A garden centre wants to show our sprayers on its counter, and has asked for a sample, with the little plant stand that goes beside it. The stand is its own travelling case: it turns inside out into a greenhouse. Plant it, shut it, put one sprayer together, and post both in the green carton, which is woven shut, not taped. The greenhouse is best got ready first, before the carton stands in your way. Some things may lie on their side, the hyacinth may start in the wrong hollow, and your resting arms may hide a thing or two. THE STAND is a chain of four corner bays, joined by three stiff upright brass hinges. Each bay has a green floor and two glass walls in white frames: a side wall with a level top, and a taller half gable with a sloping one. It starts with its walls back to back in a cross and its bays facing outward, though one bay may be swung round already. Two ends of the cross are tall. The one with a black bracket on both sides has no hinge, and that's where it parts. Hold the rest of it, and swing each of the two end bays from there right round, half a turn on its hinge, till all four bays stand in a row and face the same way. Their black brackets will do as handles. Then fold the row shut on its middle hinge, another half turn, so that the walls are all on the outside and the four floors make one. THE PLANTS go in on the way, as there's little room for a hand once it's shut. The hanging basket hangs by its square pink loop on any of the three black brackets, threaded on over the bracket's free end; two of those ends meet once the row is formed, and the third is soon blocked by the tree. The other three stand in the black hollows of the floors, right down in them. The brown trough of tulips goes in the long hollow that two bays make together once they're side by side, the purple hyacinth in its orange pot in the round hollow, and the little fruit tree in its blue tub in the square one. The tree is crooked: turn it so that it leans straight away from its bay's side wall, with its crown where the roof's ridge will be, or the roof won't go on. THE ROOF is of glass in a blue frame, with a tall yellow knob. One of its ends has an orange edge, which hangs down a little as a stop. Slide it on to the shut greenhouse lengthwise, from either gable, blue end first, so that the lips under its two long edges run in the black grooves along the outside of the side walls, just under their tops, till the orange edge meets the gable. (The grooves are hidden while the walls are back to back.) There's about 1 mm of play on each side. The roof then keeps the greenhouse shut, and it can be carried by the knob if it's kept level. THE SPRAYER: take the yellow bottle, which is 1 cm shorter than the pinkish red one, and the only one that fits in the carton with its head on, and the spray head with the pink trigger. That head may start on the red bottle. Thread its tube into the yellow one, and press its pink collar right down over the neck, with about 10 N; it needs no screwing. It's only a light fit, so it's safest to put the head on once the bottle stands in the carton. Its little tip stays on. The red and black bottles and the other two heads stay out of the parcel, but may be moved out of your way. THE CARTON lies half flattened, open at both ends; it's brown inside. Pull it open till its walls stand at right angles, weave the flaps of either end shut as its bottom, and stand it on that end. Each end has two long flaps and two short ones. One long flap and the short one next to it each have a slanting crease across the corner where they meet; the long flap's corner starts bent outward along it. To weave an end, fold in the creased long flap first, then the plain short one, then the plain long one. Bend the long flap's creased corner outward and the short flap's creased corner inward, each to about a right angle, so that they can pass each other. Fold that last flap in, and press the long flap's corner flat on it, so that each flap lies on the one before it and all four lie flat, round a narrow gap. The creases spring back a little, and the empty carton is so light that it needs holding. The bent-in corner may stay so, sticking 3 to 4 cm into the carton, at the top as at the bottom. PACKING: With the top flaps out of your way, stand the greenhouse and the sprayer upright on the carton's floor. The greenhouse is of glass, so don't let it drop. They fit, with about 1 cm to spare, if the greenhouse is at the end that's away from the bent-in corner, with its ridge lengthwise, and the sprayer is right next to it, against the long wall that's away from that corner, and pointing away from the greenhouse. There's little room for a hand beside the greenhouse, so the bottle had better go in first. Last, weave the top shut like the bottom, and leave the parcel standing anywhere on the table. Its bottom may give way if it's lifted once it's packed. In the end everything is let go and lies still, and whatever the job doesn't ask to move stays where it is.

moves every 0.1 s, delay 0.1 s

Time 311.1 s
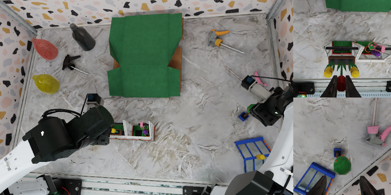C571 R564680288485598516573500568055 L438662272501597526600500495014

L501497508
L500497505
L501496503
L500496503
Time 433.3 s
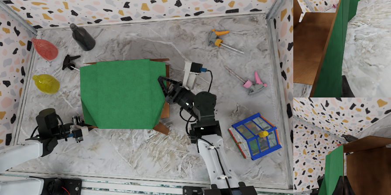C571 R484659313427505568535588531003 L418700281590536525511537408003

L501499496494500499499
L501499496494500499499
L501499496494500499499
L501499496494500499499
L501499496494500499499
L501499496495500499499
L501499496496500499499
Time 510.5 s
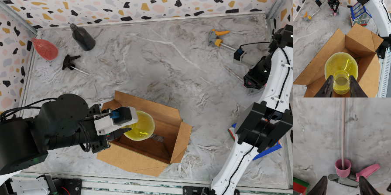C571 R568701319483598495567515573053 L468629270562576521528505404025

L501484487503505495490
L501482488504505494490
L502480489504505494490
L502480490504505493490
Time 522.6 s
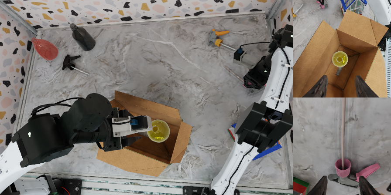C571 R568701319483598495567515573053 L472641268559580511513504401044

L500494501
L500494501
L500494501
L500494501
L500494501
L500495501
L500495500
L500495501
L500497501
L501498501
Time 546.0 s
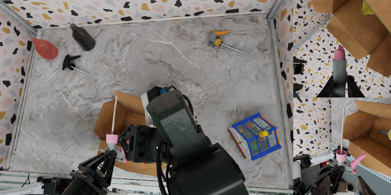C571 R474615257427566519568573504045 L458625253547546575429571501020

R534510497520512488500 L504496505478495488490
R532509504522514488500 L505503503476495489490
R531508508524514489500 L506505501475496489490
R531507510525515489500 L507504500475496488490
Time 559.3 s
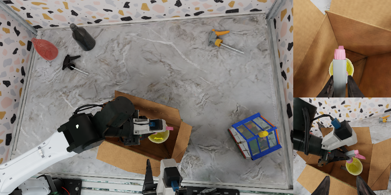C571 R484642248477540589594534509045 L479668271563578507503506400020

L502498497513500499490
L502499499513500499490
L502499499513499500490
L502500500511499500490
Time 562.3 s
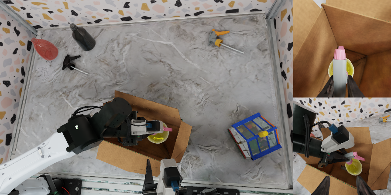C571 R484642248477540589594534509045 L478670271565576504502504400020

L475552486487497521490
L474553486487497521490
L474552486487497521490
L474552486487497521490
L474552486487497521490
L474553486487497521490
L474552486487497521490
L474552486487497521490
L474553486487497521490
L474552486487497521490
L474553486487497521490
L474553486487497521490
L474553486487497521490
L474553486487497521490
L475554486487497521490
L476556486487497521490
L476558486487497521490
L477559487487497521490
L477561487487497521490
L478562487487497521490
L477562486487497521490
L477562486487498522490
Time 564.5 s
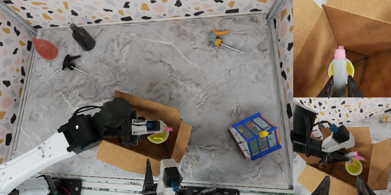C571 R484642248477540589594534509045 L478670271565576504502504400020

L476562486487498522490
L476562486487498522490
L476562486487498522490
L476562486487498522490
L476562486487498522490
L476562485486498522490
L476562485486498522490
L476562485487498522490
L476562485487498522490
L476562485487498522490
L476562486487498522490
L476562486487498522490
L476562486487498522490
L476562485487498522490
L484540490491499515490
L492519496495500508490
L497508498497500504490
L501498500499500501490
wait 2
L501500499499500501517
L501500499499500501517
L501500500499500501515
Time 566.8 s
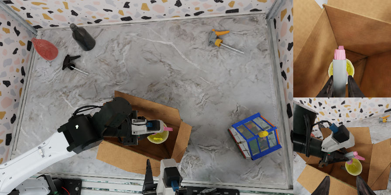C571 R484642248477540589594534509045 L478670271565576504502504400028

hold
hold
hold
hold
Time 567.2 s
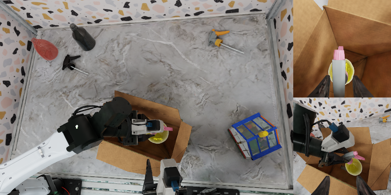C571 R484642248477540589594534509045 L478669271565576504502504400036

hold
L496495499
L491489499
L488479499
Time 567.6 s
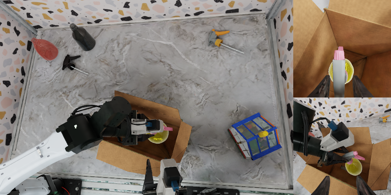C571 R484642248477540589594534509045 L478668271565576504502503400036

L486472499
L489462498
L492454496
L494454495
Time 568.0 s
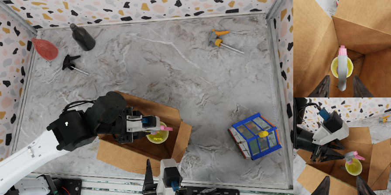C571 R484642248477540589594534509045 L476658272565576504503503400036

L493460494
L492482494498501503500
L493499495497501504500
L494512496497501505500
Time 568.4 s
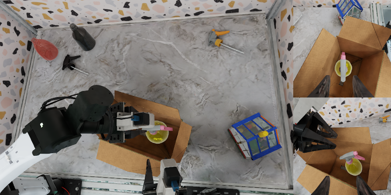C571 R484642248477540589594534509045 L475645271567574505503505400036

L496512498498501504500
L498510500499501503500
L499510501
L500509501
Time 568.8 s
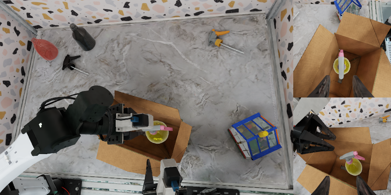C571 R484642248477540589594534509045 L475646271566575504502504400036

L500509501
L500509501
L500509501
L500509501
L500509501
L500509501
L500509501
L500509501
L500508501
L500507501
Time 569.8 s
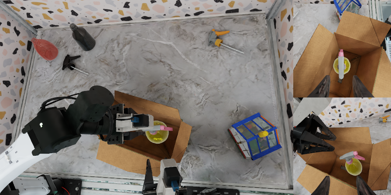C571 R484642248477540589594534509045 L475647271565576504502504400036

L500505501
L499503501
L499502501
L499502501
L499502500
L499502500
L499502500
L499502500
R506490508500505500500 L488493500499494501500
R512482516501510499500 L477484501498489501500
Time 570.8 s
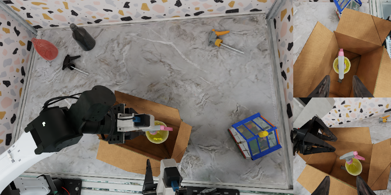C571 R484642248477540589594534509045 L474648271565576503502503400036

R519479523500514498500 L463480501498484501500
R524482526500516495500 L453476501499480500500
R522489523499514493500 L453476499500480499500
R523493521498514492500 L454479499500479499500
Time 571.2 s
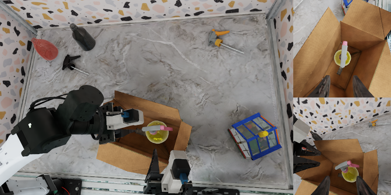C571 R491636255493539592593535492045 L463644272562578511516501401036

R524495520496514492500 L453485500500478500500
R523497518496513493500 L457490501499479501500
R525498517495513493500 L455490502499478501500
R527499517494514494500 L453490502499477501500
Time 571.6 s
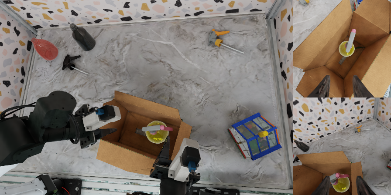C571 R500635262512542590592529475045 L451642273559578521534500406036

R524499516495513495500 L456492501500478501500
R525500515494513496500 L454492501500478501500
R527501514494513496500 L452493500500477501500
R525501513494512497500 L455494501500479501500
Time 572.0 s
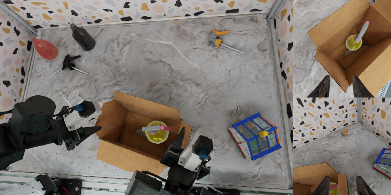C571 R511635266531545584587521456045 L438641274552580531552499415036

R526502512494512498500 L453495500500478501496
R528503512494513498500 L453496500499478501500
R527502511495512499500 L456497500499479501500
R528504509494512499500 L454498499499479501500
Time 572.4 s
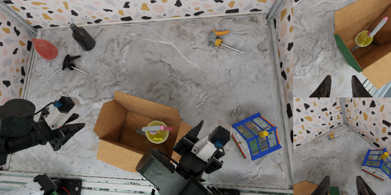C571 R522636269547548574579516440045 L424641275544581539568499427033

R530507508494513499500 L453499498500479501500
R529508507494512499500 L456500498500480501500
R530512506494512499500 L455499497500480501500
R532515504493512500500 L455500498500479501500
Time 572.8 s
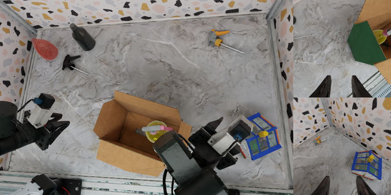C571 R533638270559551563568511427045 L412641276535582545580498441033

R531515503494511500500 L457501498500480501500
R531518502494511501500 L458502497500481502500
R530521500495510501500 L458503496500481502500
R532523499496511502500 L457504497500481502500
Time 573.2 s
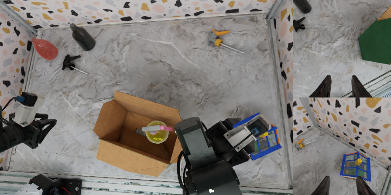C571 R546644268570554547554503416045 L399643277525583550590498457033

R528527498497509502500 L456506496500480502500
R523531498498507502500 L456506496500481502500
R520533499499506502500 L458507496500481502500
R513528501501503502500 L460509497501483502500
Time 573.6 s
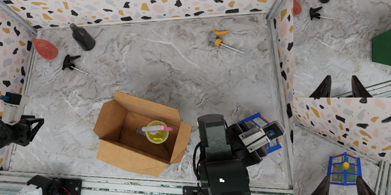C571 R555655264575557534543497410045 L385646278514584552597498478033

R507521504503501502500 L464511497501485502500
R502515506504500502500 L469510499502487502500
R501511506505500502500 L475506501503490503500
R501508505504500502500 L483501503505493503500
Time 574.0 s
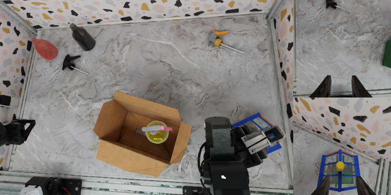C571 R557662263575558532542496409045 L375652277505586550600498492033

R501504505504500502500 L487501503505495503500
R501500505503500501500 L489501503505496503500
R500500505503500501500 L490502502505497503500
R500500504 L491501502505497503500
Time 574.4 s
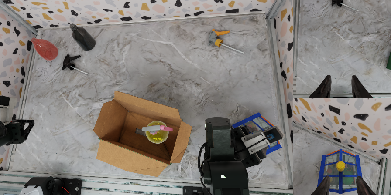C571 R557663263575558533542498409045 L372655277502587550600499497033

R500500504 L492500502505497503500
R500500503 L492499503505497503500
R500500503 L491500503505497503500
R500500503 L492499503504497502500
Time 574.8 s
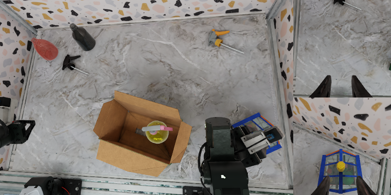C571 R557663264575558533542498409045 L370658277501587550600499499033

R500500503 L494496502505498502500
R500500503 L496493502505499503500
R500500503 L497493502504499503500
R500501502 L497493502504499502500
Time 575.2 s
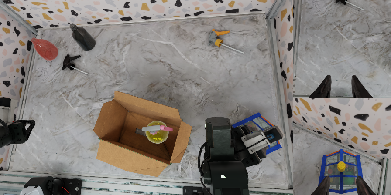C571 R557663264575557533542499409045 L370659277501586550600499500033

L497493502504499502500
L497493502504499502500
L497493502504499502500
L497493502504499502500
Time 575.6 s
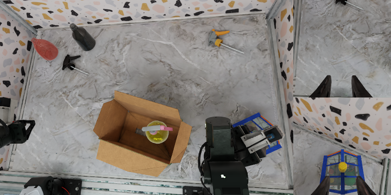C571 R557663264575557534542500409045 L369659277501586551600499500033

L497494501504499502500
L497495501503499502500
L498497500
hold
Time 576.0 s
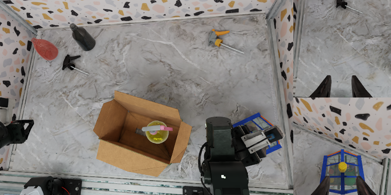C571 R557663264574557534542500409045 L369657278500584554600500501033

hold
hold
R505503503
R509506505
R510508506
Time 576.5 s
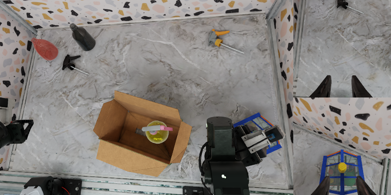C571 R559664264575558532540499409045 L369657278499584554600500501033

R507505508
R505502509502497500500
R504501509502497500500
R505502508
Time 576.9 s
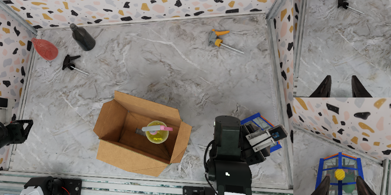C571 R561667265575558533541499409045 L369657278499584554600501501033

R505503508
R505503508
R503501507
R501499506
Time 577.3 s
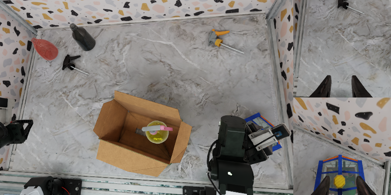C571 R563668266574558533541499409045 L369657278499584554600501501033

R499499505
R499499504
R499499503
R499500503
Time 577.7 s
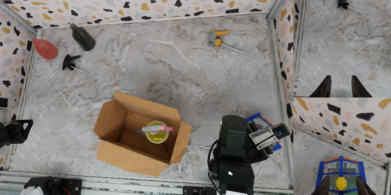C571 R563668267574558534542500409045 L369657278499584554600501501033

R499500503
R499500503
R499500503
R499500503
R499500502
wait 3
R500500501500500501460
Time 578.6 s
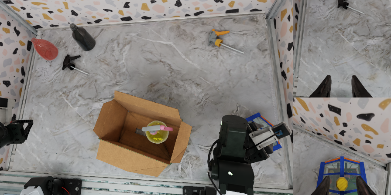C571 R563668267574557534542500409045 L369657278499584554600501501033

R500500501500500501460
R500500501500500500476
R500499500500500500486
R500499500500500500486
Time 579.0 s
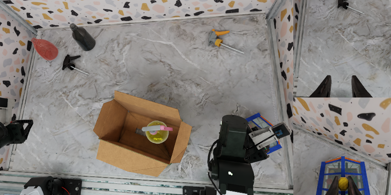C571 R563668267574558535542500409016 L369657278499584554600501501033

R500499500500500500485
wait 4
R500492500
R500485500
R500478500
R500472500
R501468499
R502463499504502498490
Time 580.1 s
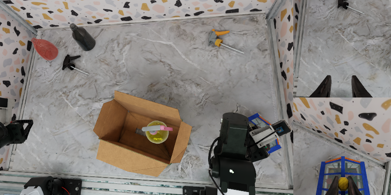C571 R562666267571562533544497410016 L369657278499584554600501501033

R504466501506502497490
R506467503508503495490
R507470505510504495490
R507470506510504494490
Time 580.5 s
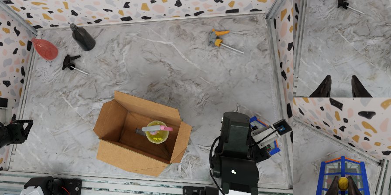C571 R561665265569565531545494411016 L369657278499584554600501501033

R508469506511504494490
R508469506512504494490
R508469506512504494490
R508469506512504494490
R508468506512504494490
R508469506512504494490
R508469507512504494490
R507469507512504494490
R508469507512504494490
R508469506512504494490
R508469506512504494490
R508469507512504494490
R508469506512504494490
R508469506512504494490
R507469507512504494490
R507469507512503494490
R508469506512504494490
R508469506512504494490
R508468506512504494490
R508469506512504494490
R508469506512504494490
R508469506512504494490
R508469506512504494490
R508469507512504494490
R507469507512503494490
R507469507512503494490
R507469507512504494490
R508469506512504494490
R508469506512504494490
R508468506512504494490
R508469506512504494490
R508469506512504494490
R508469506512504494490
R507469507512504494490
R508469507512504494490
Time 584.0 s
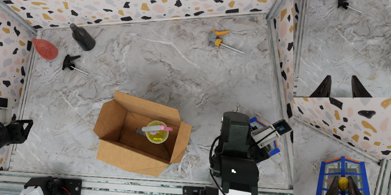C571 R561665266569565531545494411016 L369657278499584554600501501033

R508470506511504494490
R508473504510504494490
R507474504510504494490
R507475504510504494490
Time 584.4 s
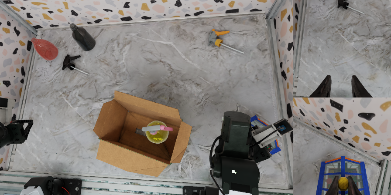C571 R561664266569565531545495411016 L369657278499584554600501501033

R508475504510504494490
R508474504510504494490
R508475504510504494490
R508475504510504494490
R508475504510504494490
R508475504510504494490
R508474504510504494490
R508475504510504494490
R508476504509504495490
R507478503508504495490
R507479503508503495490
R507480503507503495490
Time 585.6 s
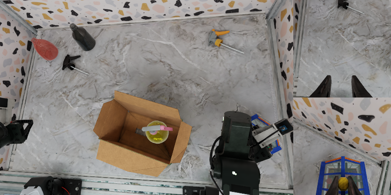C571 R561662267570564533545496411016 L369657278499584554600501501033

R507481502507503495490
R507481503507503495490
R507481503507503495490
R507481503507503495490
R507481503507503495490
R507481503507504495490
R506482502507503495490
R505486502506503496490
R504491501504502497490
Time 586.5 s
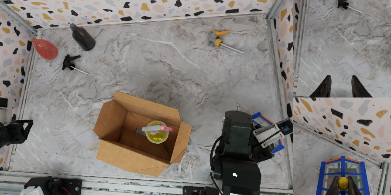C571 R562659267572561534544499410016 L369657278499584554600501501033

R503493501503502498490
R503494501503502498490
R503494501503502498490
R502479501503501498490
R502464501503501498490
R502447501502501498490
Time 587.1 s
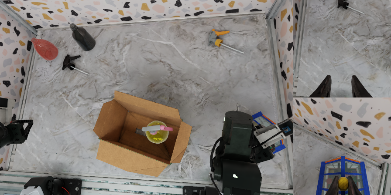C571 R562657267572560535544499410016 L369657278499584554600501501033

R502441501
R500444498
R499449495496499499490
R497452495494498499490
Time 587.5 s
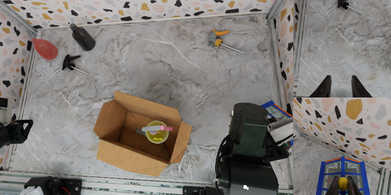C571 R563633269573557538543505410016 L369657278499584554600501501033

R494453496494496499490
R488454501493491499490
R484456504494488499490
R477463508493482499490
